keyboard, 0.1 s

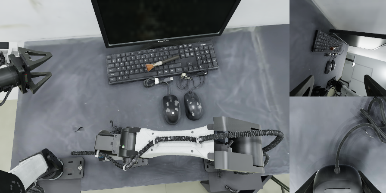R -31 796 58, 1 100 0, -19 1 98, 59. L -285 594 288, 72 43 55, 33 -90 28, 82. Camera 821, 0 95 31, 100 0 0

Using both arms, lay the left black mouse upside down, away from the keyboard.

R> x11
